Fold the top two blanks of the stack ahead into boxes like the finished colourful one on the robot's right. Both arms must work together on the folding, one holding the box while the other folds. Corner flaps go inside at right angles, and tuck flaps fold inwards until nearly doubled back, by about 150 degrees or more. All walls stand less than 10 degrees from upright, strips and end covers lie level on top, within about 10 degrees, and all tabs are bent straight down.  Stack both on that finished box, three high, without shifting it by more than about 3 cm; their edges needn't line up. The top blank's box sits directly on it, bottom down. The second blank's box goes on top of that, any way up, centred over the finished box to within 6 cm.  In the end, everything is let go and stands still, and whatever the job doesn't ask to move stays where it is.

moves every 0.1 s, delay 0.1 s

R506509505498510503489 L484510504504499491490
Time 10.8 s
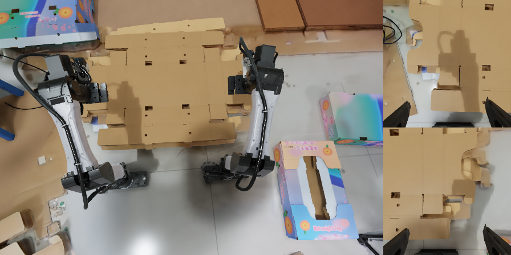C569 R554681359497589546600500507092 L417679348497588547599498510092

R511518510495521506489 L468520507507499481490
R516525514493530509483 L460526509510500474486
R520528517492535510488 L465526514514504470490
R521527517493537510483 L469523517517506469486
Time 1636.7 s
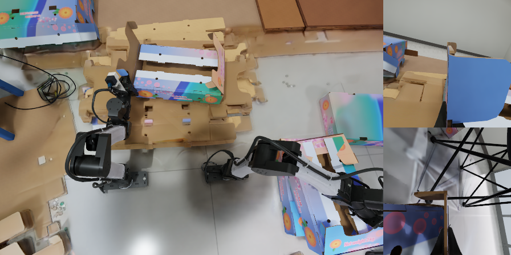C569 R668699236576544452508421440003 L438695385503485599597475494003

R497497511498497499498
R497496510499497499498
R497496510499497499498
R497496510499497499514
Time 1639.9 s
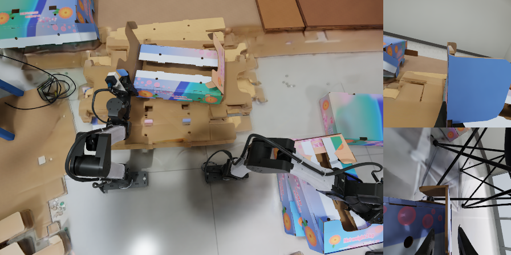C569 R665698241578543454509419441027 L438695385503485599597475494003

R485490510
R485494511
R490495508
R491496507
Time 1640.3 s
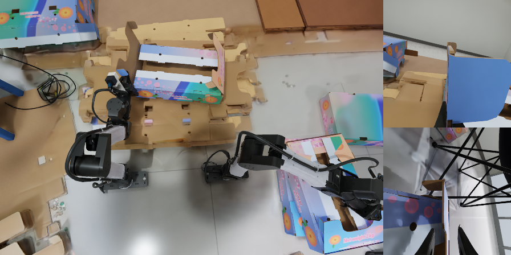C569 R661694243578542453508419442027 L438695385503485599597475494003

R491498506
R491498506
R491496506
R491497507
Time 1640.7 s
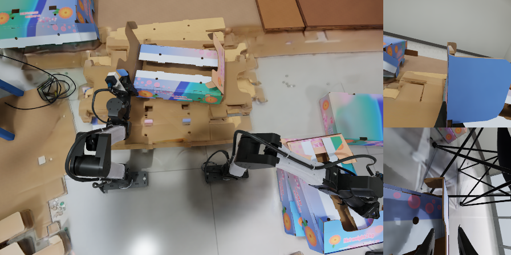C569 R659693244578542453508419442027 L438695385503485599597475494003

R491497507
R493498506
R496499504
R497501503
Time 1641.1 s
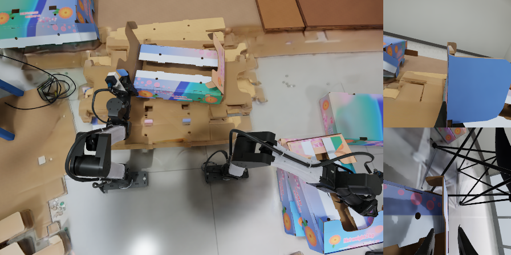C569 R657692246578541453508419442027 L438695385503485599597475494003

R498502502
R498502502
R498502502
R498501502
hold
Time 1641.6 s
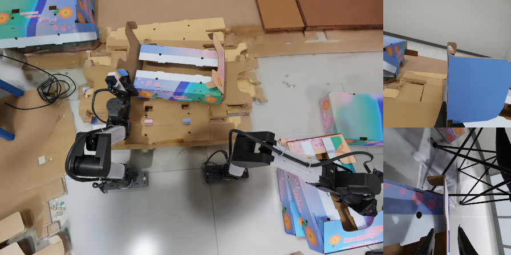C569 R656692246578542453508419442027 L438695385503485599597475494003

hold
hold
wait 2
R500499503504500501500
R500498505508501501500
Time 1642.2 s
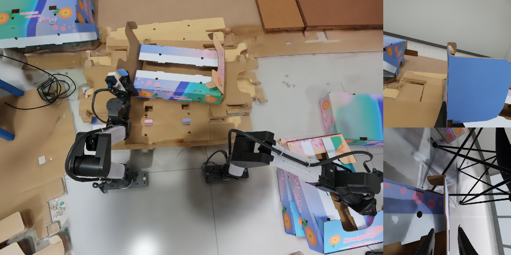C569 R656693247577543453509420441027 L438695385503485599597475494003

R501491510515503500491
R503480513519506498491
R505477516522508496489
R505482517524510496493
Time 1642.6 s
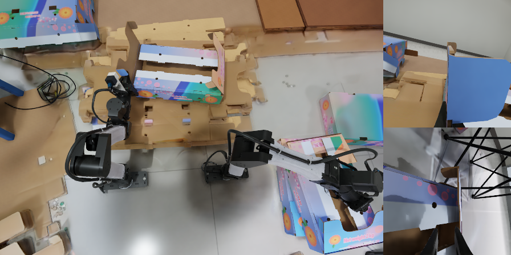C569 R652694250571556457512430430017 L438695385503485599597475494003

R506492518526511497494
R508499518526512498500
R511504520527512498500
R512505522527512498500
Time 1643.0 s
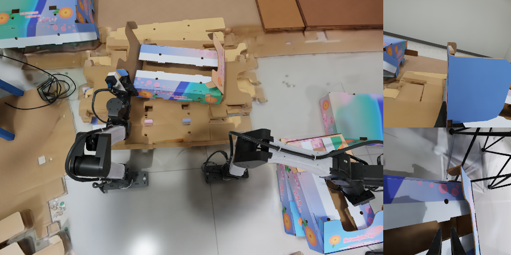C569 R650692256565567463504449414009 L438695385503485599597475494003

R513508525528511499500
R513509527528510499500
R515512528528510500491
R515515530528509500491
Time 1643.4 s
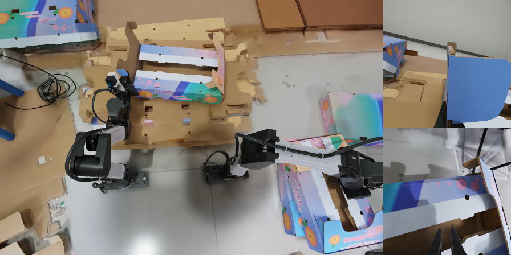C569 R650696264558577475494473404005 L438695385503485599597475494003

R515510521521507499500
R513508518517506500500
R513506516515505501500
R512509512511503500500
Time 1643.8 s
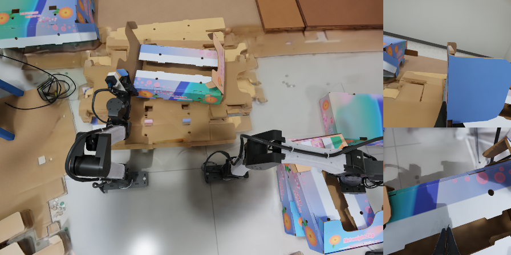C569 R651700270555582485486492401000 L438695385503485599597475494003

R511511507507502499500
R509513504504500499500
R506518503503499501500
R505516503
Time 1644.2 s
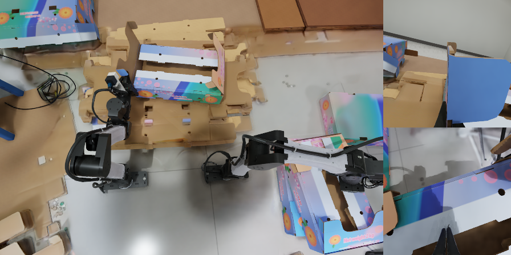C569 R652703272555583488483498402000 L438695385503485599597475494003

R505512502
R506509500
R505509499
R505508499
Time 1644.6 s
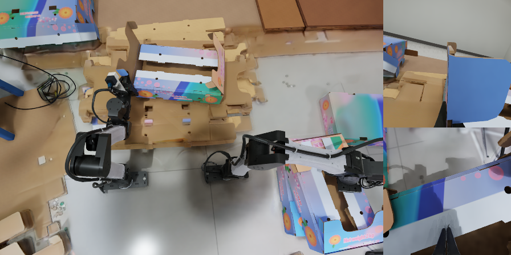C569 R652705272554583489483498402000 L438695385503485599597475494003

R504508498
R504508497
R505507497
R504507496
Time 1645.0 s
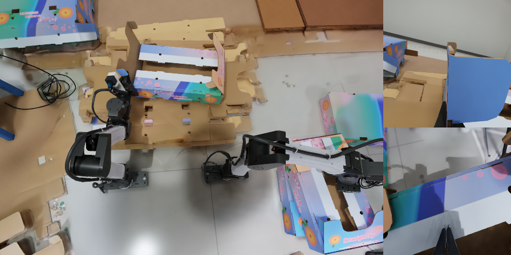C569 R652706272554583490483499401000 L438695385503485599597475494003

R504506495
R504507495
R504505496
R504504496
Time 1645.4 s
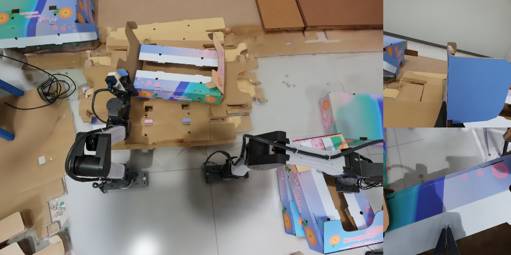C569 R652707272554584490483499402000 L438695385503485599597475494003

R504504496
R504504497
R505503497
R503504498
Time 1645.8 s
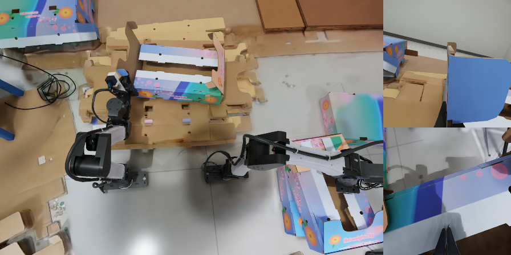C569 R652707271555583490483500401000 L438695385503485599597475494003

R503504499
R502504499
R502504500
R501502500
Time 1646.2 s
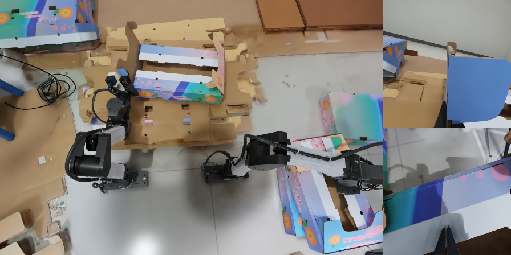C569 R653708271555583491484500401000 L438695385503485599597475494003

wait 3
R500500500
R500501499
R500502500
R500503500
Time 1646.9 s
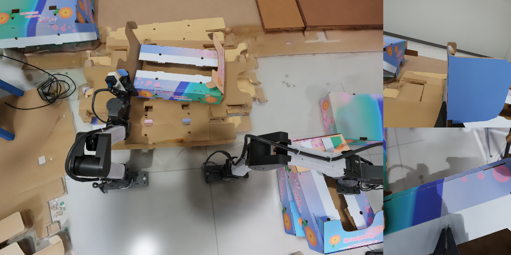C569 R653708271555583491485500401000 L438695385503485599597475494003

R499503500
R499503500
R496494500
R493485500
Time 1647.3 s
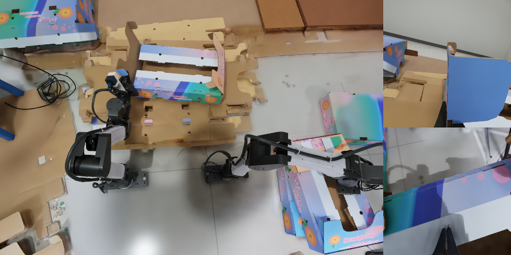C569 R654708271555583491485500401000 L438695385503485599597475494003

R484483498500502500500
R481479495499503497500
R475478494499504496500
R469482495499504497500
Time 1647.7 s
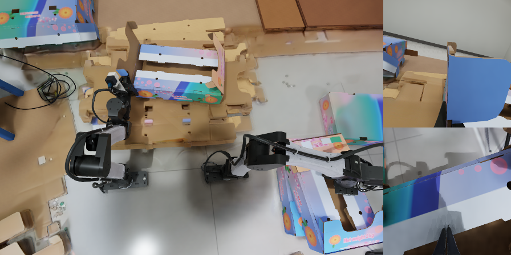C569 R650707270553585491483500401000 L438695385503485599597475494003

R467487495499504498500
R467491495499504499500
R467492495500504499500
R467492496500504499500
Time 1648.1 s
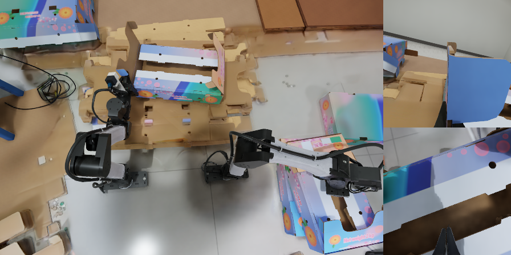C569 R640705269553584489480500402000 L438695385503485599597475494003

R475501497500503499500
R483510499
R491509500
R495503502
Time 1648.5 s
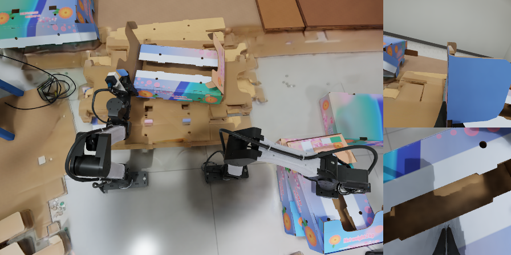C569 R633708267552584487477500403000 L438695385503485599597475494003

R498495503
R498494503499500497500
R498495504
R498495504
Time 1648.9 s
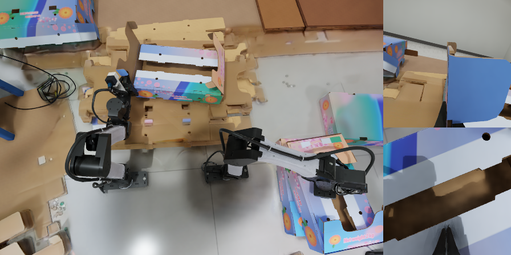C569 R633710267552585487476500403000 L438695385503485599597475494003

R498494504
R498494505
R499494506
R499495506
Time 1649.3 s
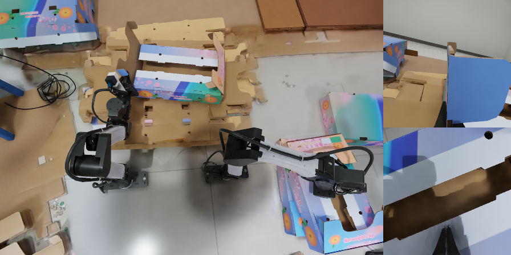C569 R633710268552585488477500403000 L438695385503485599597475494003

R499495505
R498494504
R498493503
R498487502
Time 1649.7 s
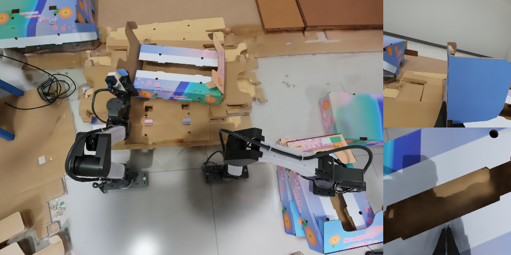C569 R633711269552584488477501403000 L438695385503485599597475494003

R498481502
R498476502
R500469501498501496500
R502472501498501495500
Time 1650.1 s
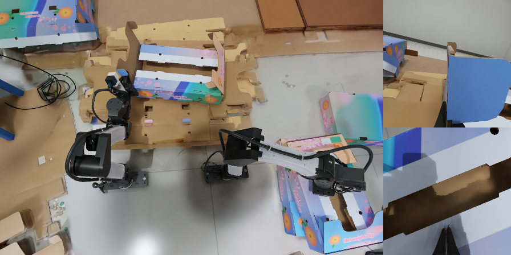C569 R633710269551585489477501403000 L438695385503485599597475494003

R502479501498501496500
R500484501499501497500
R500484501499501497500
R501484501499501497500
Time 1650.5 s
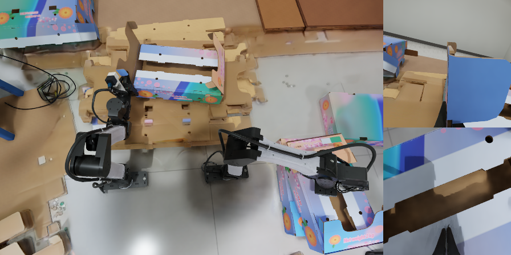C569 R633707269552585488477500403000 L438695385503485599597475494003

R501485501499501497500
R501488501499501497500
R499492500
R499494500
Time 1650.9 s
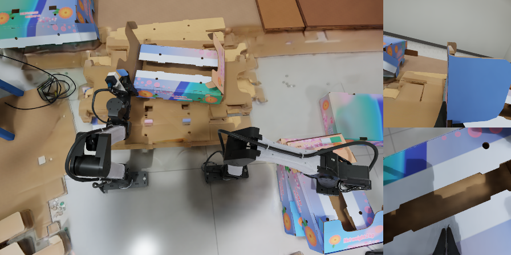C569 R633705269553584488477500403000 L438695385503485599597475494003

R500496500
hold
hold
hold
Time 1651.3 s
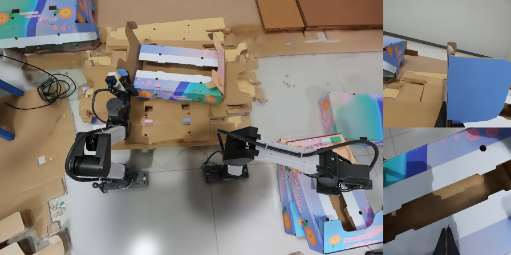C569 R633703269554583487476500403000 L438695385503485599597475494003

R500494506504497500514
R501488511508494500508
R503479522515490500517
R505476531521486501511
R506481536524484502522
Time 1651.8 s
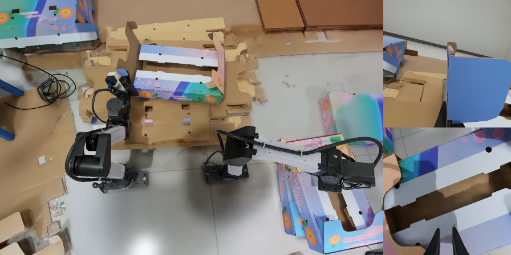C569 R632697274553585496481508402017 L438695385503485599597475494003

R507487539526483502516
R506493541527483503525
R505496542528483502518
R504495542529483501527
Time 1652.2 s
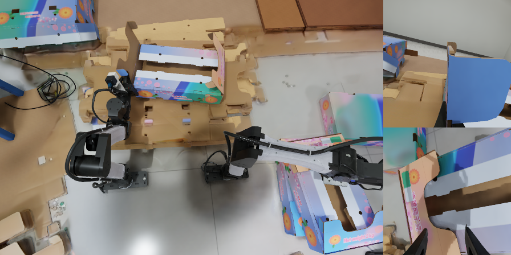C569 R632691285549584524494530405048 L438695385503485599597475494003

R503493543529483500519
R504491541529483501527
R504492540530482502519
R508509532523482507511
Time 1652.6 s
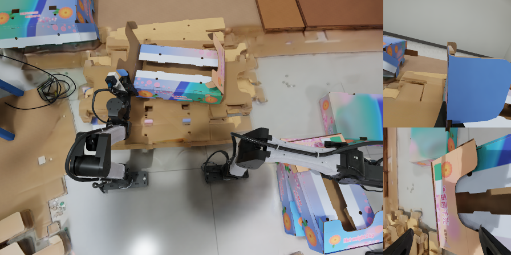C569 R632689296541576551505554416085 L438695385503485599597475494003

R511525525516481512500
R511531516508483512500
R510530511504485510500
R506517506502490504500
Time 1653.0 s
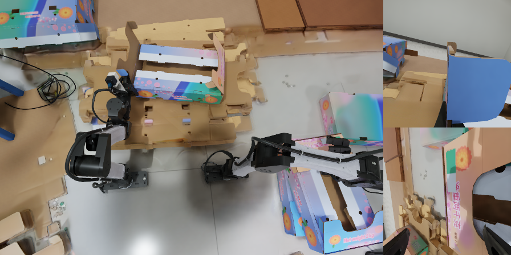C569 R633696303520572567507567426091 L438695385503485599597475494003

R505508503502494500500
R503505501502497499500
R503505501502498500500
R502506502
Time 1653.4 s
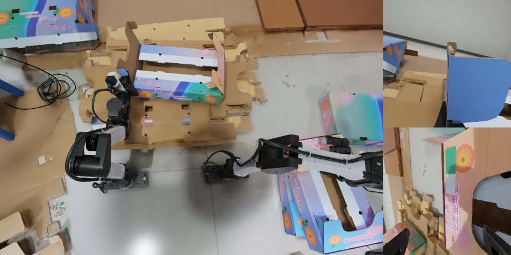C569 R634698304516572567510567426091 L438695385503485599597475494003

R502506502502498501500
R502506501
R501504501
R501502502
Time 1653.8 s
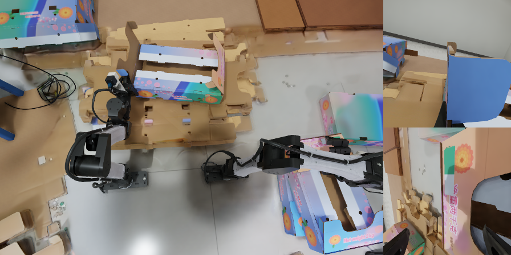C569 R635699304515572568511567426091 L438695385503485599597475494003

hold
hold
hold
hold
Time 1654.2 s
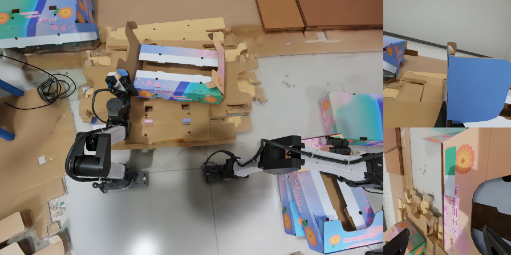C569 R635699304514571569511568427091 L438695385503485599597475494003

hold
R500504503
R501507507
R500510510
R500510511500500502500
R500509511
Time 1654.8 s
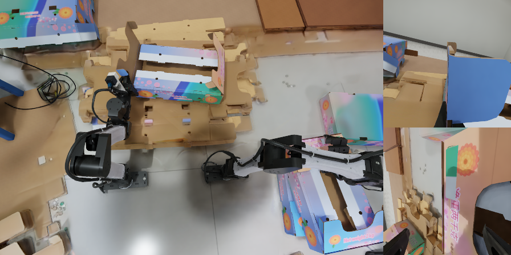C569 R635701306513571569512568428091 L438695385503485599597475494003

R501509511
R500510511500500502500
R499509511500500503500
R500509511499500503500
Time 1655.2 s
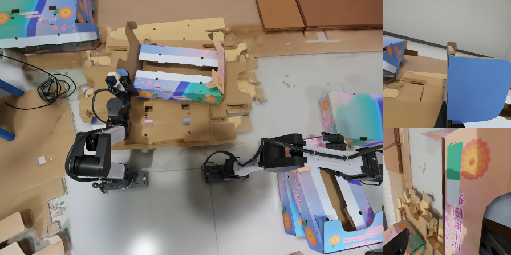C569 R636704310511571569513568428091 L438695385503485599597475494003

R500512511499500503500
R500507508499501503500
R499502506499501503500
R500498504499502501500
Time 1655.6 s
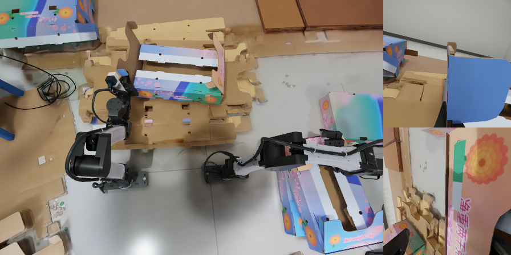C569 R636706314509571570513569428091 L438695385503485599597475494003

R500495505
R500491506498503499500
R501487506497504497500
R501483507496505495500
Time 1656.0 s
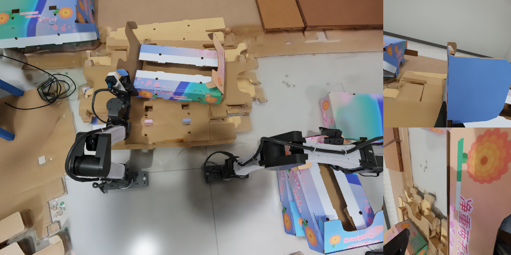C569 R636706316508571570511569428091 L438695385503485599597475494003

R500479507496505493500
R498480507494505493500
R497484507493504495500
R496489506491503496500
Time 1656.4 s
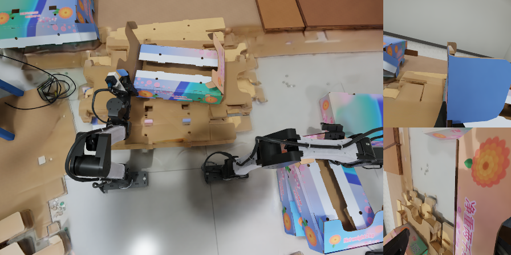C569 R636702319512573567512566426091 L438695385503485599597475494003

R498491505491503496500
R499490505489503495500
R500489505487504494500
R501488505486504493500
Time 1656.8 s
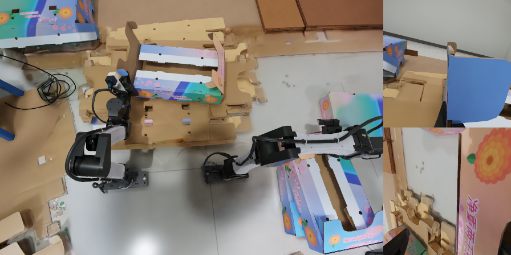C569 R634703323511579561512560421091 L438695385503485599597475494003

R502486503485504492500
R504485494489505491500
R504483485493505491500
R503476479496505492500
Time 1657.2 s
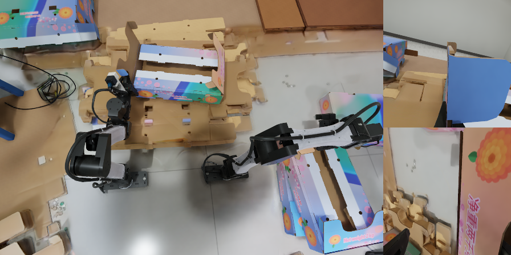C569 R633703325512585551514550414091 L438695385503485599597475494003

R502471478497504492500
R503467476498503492500
R502466477498502492500
R502466478498502492500
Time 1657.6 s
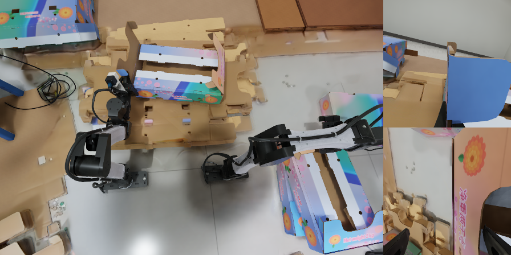C569 R633698320515585550512549413091 L438695385503485599597475494003

R502469479498501493500
R502478485499501494500
R504488490499500495500
R503495494499500497500
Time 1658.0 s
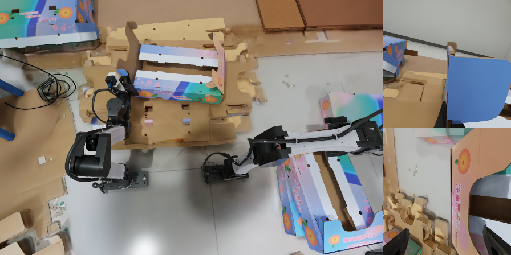C569 R633690316519585549513548413091 L438695385503485599597475494003

R503495495
R503496495
R503496495
R502497496
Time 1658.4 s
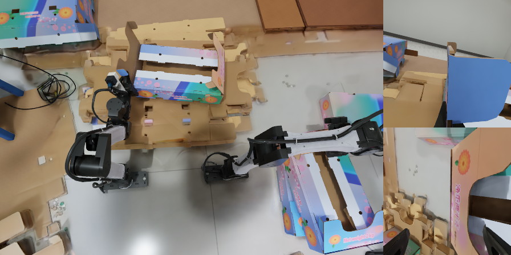C569 R633689315520585549515547413091 L438695385503485599597475494003

R501498497
R501499498
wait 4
R499492496502502497495
R498485493504503495495
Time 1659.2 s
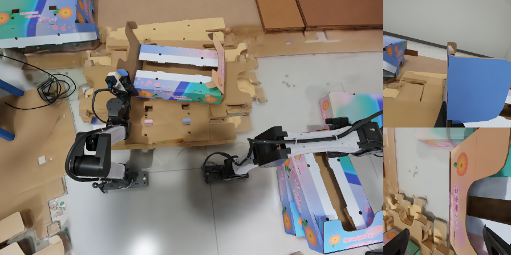C569 R634689314521585549514547413090 L438695385503485599597475494003

R495471489509505492482
R490457489514507489484
R499460490517509485477
R510469493520510483484
